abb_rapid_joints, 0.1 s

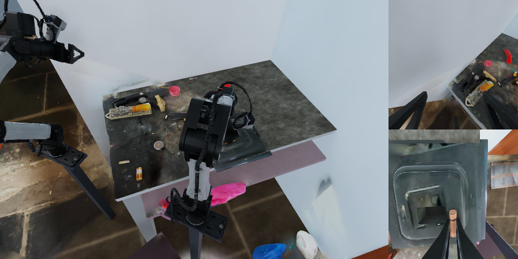R joints 7 94 59 -45 14 54, 317 -312 62, 20 -23 -95, -74 -67 1, 11. L joints 18 51 65 -48 16 9, 277 350 313, 84 -2 -54, -1 -100 2, 94. Camera -246 -417 806, 58 27 -77, 42 -91 0
T_ROB_R: MoveAbsJ [7.4,93.9,58.9,-44.9,14.5,53.6], vmax, fine, tool0;
T_ROB_R: g_MoveTo 10.6;
T_ROB_L: MoveAbsJ [18.0,51.4,64.8,-47.6,16.1,9.4], vmax, fine, tool0;
T_ROB_L: g_MoveTo 94.0;

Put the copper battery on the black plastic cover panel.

T_ROB_R: MoveAbsJ [7.3,94.2,58.4,-44.0,14.5,53.4], vmax, fine, tool0;
T_ROB_R: g_MoveTo 4.3;
